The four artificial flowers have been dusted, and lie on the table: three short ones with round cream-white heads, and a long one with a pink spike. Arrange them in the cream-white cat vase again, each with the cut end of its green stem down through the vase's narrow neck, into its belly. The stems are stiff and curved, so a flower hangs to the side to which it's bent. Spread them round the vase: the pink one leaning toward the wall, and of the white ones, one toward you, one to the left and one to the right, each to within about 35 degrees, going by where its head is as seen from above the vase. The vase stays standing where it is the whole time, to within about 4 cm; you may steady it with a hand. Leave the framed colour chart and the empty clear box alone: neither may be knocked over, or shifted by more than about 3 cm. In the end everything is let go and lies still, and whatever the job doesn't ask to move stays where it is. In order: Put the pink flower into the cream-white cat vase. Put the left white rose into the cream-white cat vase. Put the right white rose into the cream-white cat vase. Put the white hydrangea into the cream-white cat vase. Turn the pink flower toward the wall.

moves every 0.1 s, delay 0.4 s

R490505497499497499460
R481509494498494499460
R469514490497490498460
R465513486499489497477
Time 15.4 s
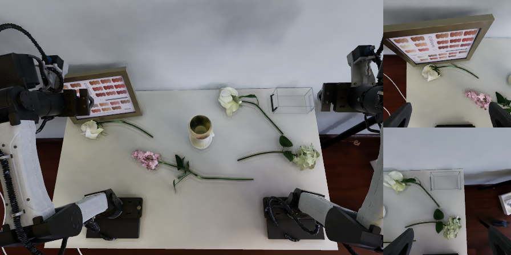C571 R590649321503587550600498497094 L412652322503590544600497500094

R470508487501491497487
R472508488502492497500
R472510490502492497500
R467514489500490497500
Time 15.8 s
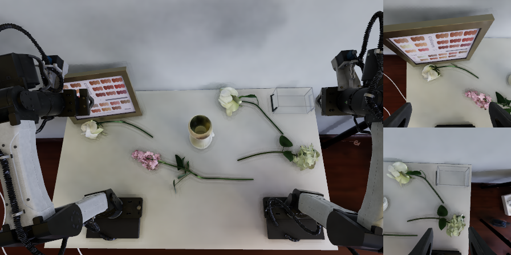C571 R584653320499589545600499505045 L412652322503590544600497500094

R477508492501494498500
R477508493502494498500
R475510491502494498500
R468514488501491498500
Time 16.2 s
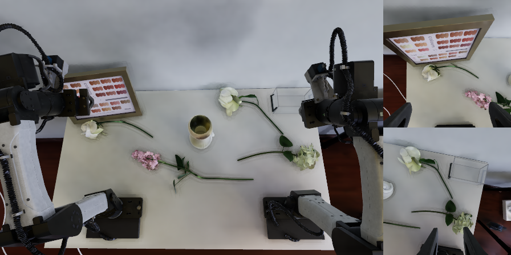C571 R571659314494591541598496522032 L412652322503590544600497500094

R477508492502494499500
R477509493502494499500
R474510492503493499500
R468514488502491498500
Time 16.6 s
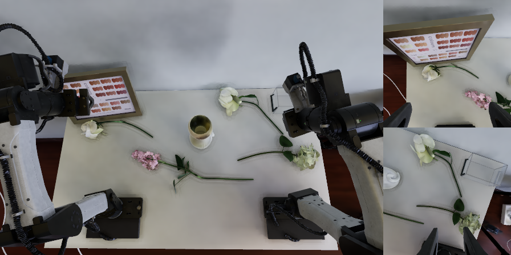C571 R561664310492592538594495534032 L412652322503590544600497500094

R476509492502494499500
R477509493502495499500
R475512492502494499500
R468518489501491498500
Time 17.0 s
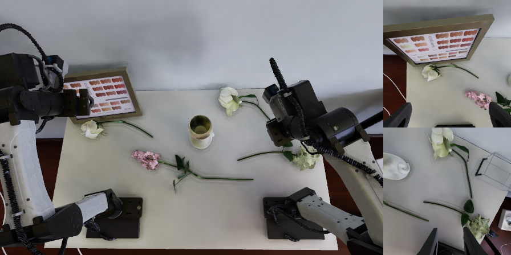C571 R553668307490593535590494543032 L412652322503590544600497500094

R475514493501494499500
R475514495501495499500
R472515493501494499500
R467519489500491498500
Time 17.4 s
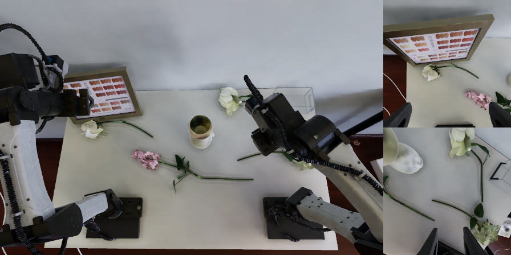C571 R542673301487594532583493555032 L412652322503590544600497500094

R474516492500494498500
R475516494501495498500
R472517492501494499500
R467521488501491498500
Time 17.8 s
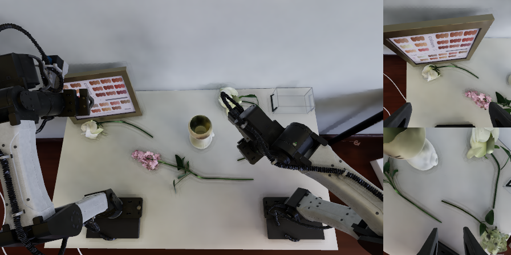C571 R534678298485594530577492563032 L412652322503590544600497500094

R474517492501493499500
R474517493501494499500
R472517492501493499500
R467522488500491498500
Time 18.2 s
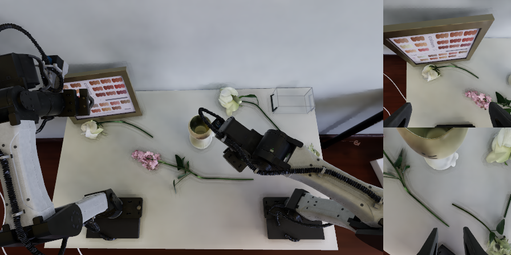C571 R525683293484595526570492571032 L412652322503590544600497500094

R474518491500493499500
R474518492500494499500
R472520491500493500500
R468524488500491499500
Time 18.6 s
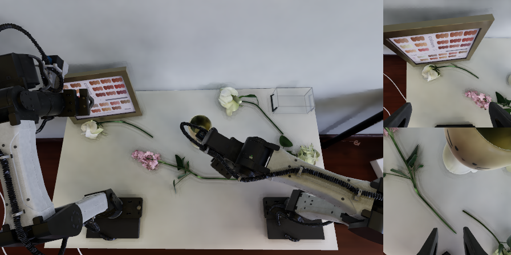C571 R514690288484596523560492579032 L412652322503590544600497500094

R473519491500492500500
R476515493500493500500
R478511494500494501500
R478511493500493501500
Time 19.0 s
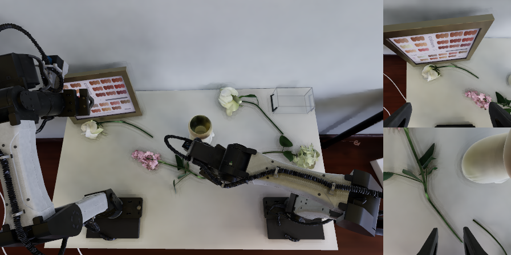C571 R506697284484597520553491584032 L412652322503590544600497500094

R479508494500493501500
R481505496500494502500
R483502497500495502500
R484501496499495502500
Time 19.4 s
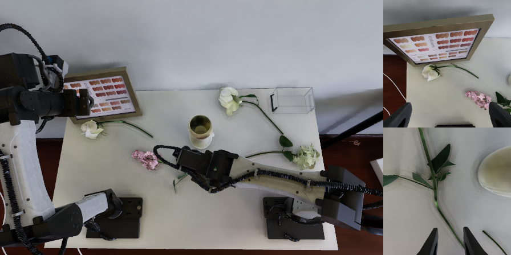C571 R501703282485597519548491587032 L412652322503590544600497500094

R484501496499495502500
R485502496499495501500
R486502495499495501500
R488501496499496501500
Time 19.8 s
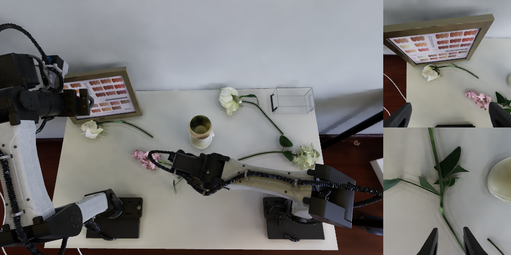C571 R497707280485597518544490589032 L412652322503590544600497500094

R490499497500497502500
R491497498
R492497498
R493497498
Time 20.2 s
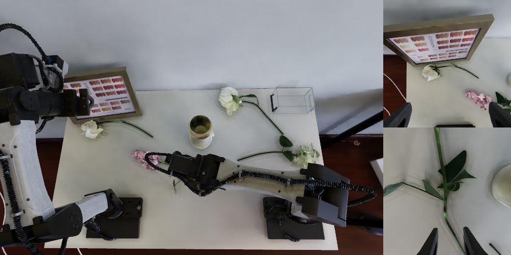C571 R495708280485597518542490590032 L412652322503590544600497500094

R494497498
R494497499
R496498499
hold
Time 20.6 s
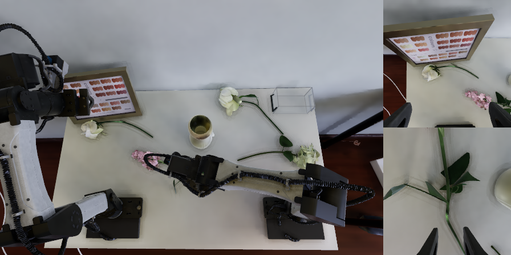C571 R494709279484597517541491591032 L412652322503590544600497500094

hold
hold
hold
R500508501
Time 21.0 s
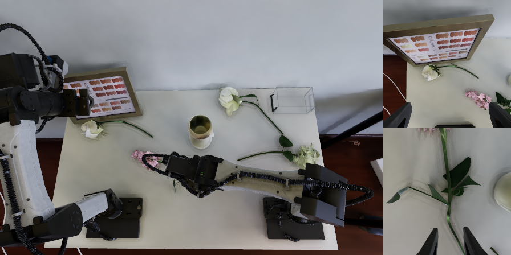C571 R492708279483597517540491591032 L412652322503590544600497500094

R498515502499500499500
R497525504
R498532505
R500533505
R501532505
R501527505
R501524506
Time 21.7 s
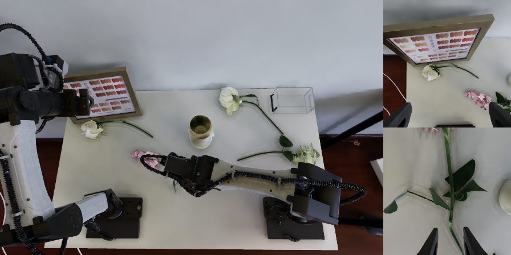C571 R491712279483597516539491592032 L412652322503590544600497500094

R502520506
R504517506
R506513505
R508510504
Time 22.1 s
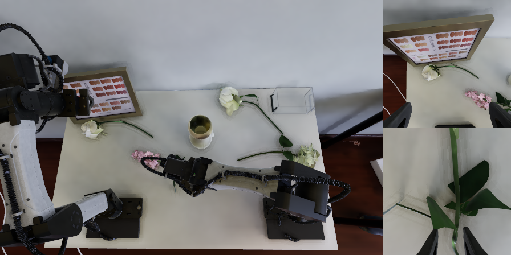C571 R489719280484597516538491592032 L412652322503590544600497500094

R509509504
R510509503
R509507503499501498495
R505504501499501499495
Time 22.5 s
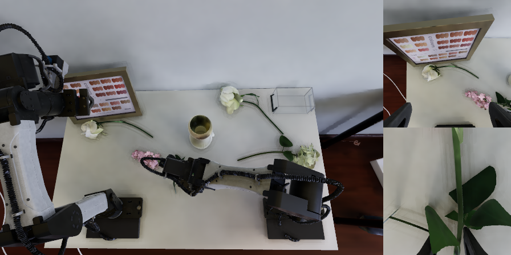C571 R487723280482597516538492592032 L412652322503590544600497500094

R502502501499500500491
R501501500500500500493
R501501500500500500489
R501501500500500500492
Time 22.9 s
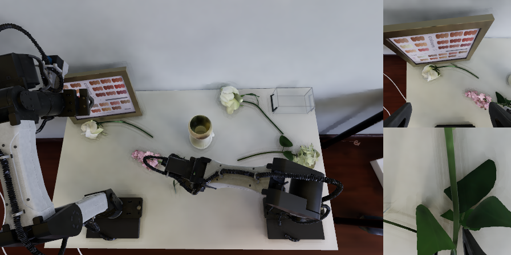C571 R489725281483597516539492592029 L412652322503590544600497500094

R500500500500500500491
R500500500500500500495
hold
hold
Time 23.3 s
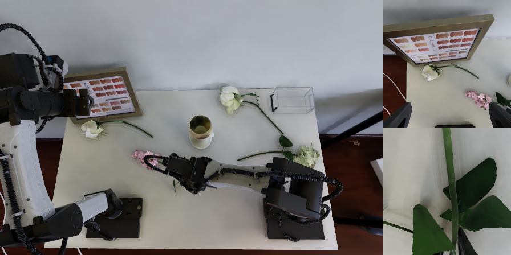C571 R490725281483597516539492592015 L412652322503590544600497500094

R500500500500500500492
R500501500500500500492
R500500500
hold
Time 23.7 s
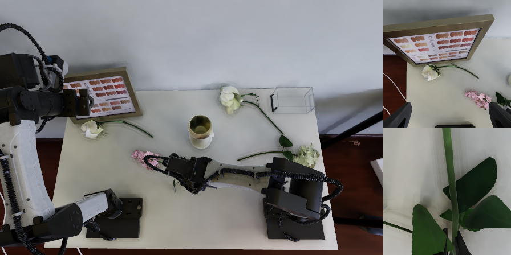C571 R490725281483597516539492592008 L412652322503590544600497500094

R500494500
R500487500
R500474502500501502500
R499461504500501504500
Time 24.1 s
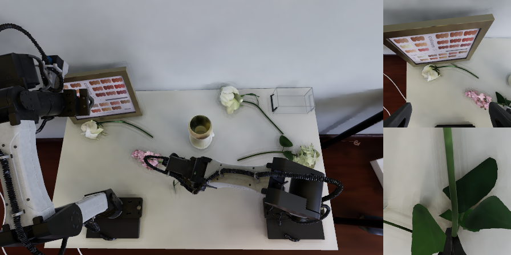C571 R490725281483597516538492592001 L412652322503590544600497500094

R498442510500502510500
R496426515500502516500
R496416518500503521500
R496414518500502523500
R498416517500501523500
R499418516499501523500
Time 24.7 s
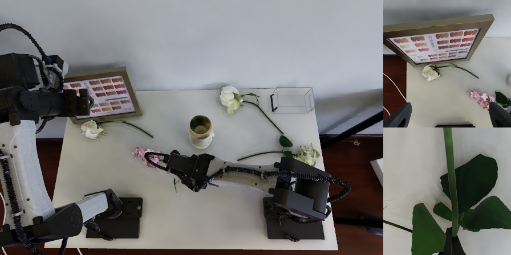C571 R491721282484598514540493592000 L412652322503590544600497500094

R500418515499501524500
R501417514500500525498
R501415513500500527498
R501413513501499527499
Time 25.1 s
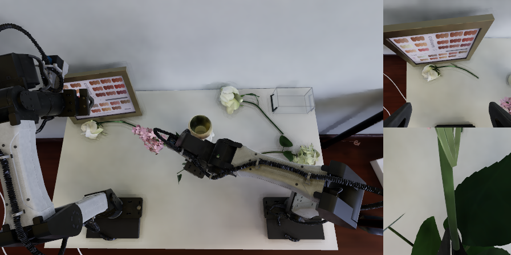C571 R491697290462591516546503589002 L412652322503590544600497500094

R502411513501499528500
R502411511502499529500
R504411510502499529500
R504409509503499530500
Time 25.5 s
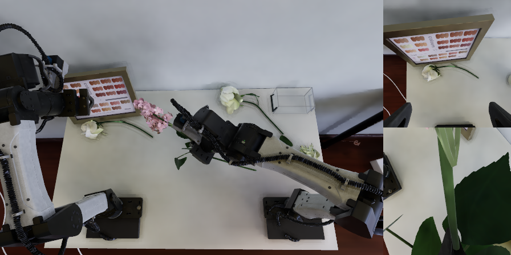C571 R492677298444581517549516586000 L412652322503590544600497500094

R501427504503498524500
R501425504504498525500
R502419506504499528500
R501427506505499524500
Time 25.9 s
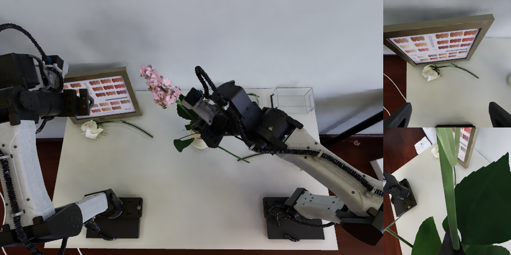C571 R493660304430569519548526584000 L412652322503590544600497500094

R502420508507499527500
R502417508508499528500
R503428505508499524500
R503426508509499526500
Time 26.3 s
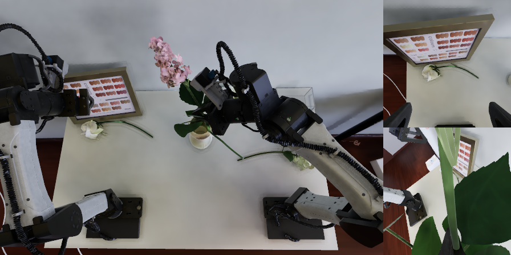C571 R495645310418554520544538581000 L412652322503590544600497500094

R502425510510498528500
R502434507510498524500
R501447500510497518500
R498461493508496512500
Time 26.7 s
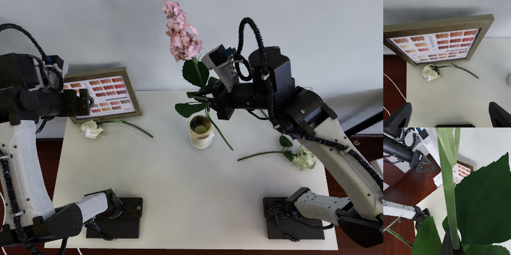C571 R496632316411539523540545580000 L412652322503590544600497500094

R499468492507497508500
R500472493506498507500
R501473493507498506500
R501475494507499506500
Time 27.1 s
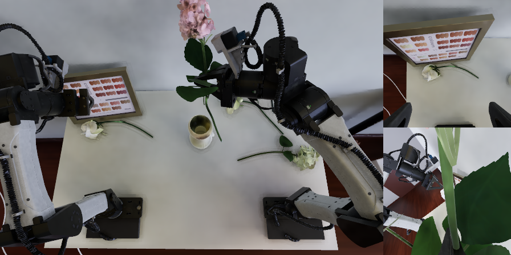C571 R497622320406523525533549581000 L412652322503590544600497500094

R501479494506499504500
R502486495504499503500
R502490495
R502495496
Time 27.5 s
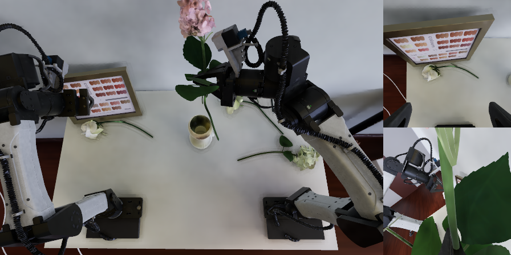C571 R496619320405520524530549582000 L412652322503590544600497500094

R502498498
hold
hold
R500502501
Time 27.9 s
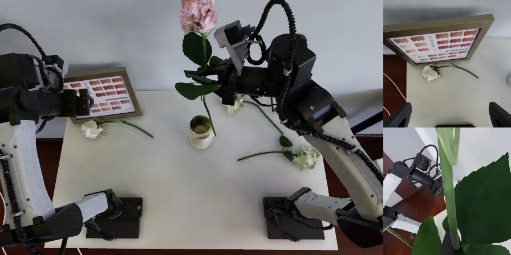C571 R496615319404516523528546584000 L412652322503590544600497500094

R500502501
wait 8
R500502500
R500497502499499501500 L500504501500503501460
R500491504499497503500 L500508501500507502460
R500486508499494506500 L500515503499513504460
R498485512499491508500 L501517504500517505477
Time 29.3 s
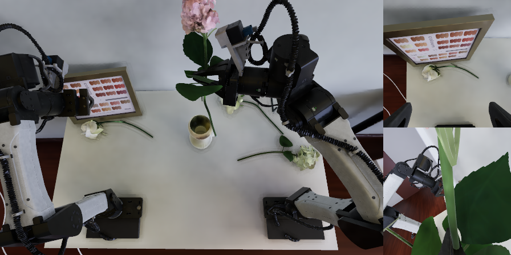C571 R496614318404515523527546585000 L412652322503590544600497500094

R494489517500488509500 L501520506502522506486
R492491519501486511500 L501522508503525506500
R492494518502485511500 L502522508503527506500
R493496516504485511500 L503520509505528506500
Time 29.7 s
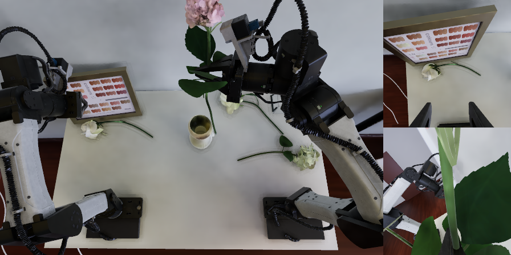C571 R498609319403511521524546586000 L412656321503591541600499494040

R493503513504487510500 L503521509505529506500
R494510511504489508500 L503523509505530506500
R495522509501492505500 L503522509505530506500
R496531510500494503500 L503523509504530505500
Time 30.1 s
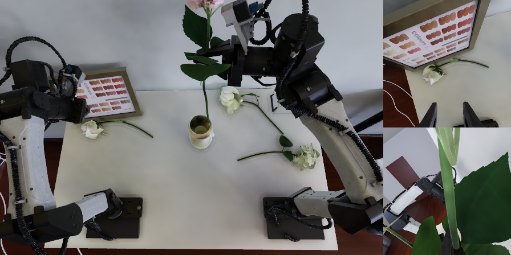C571 R497607325401501511510548587000 L411665322506593536596504473032

R496537509498496502500 L503525509504530505500
R496540509497498501500 L503528509503530505500
R497544509496499500500 L503530508502530505500
R497546509496500500500 L503529509502530505500
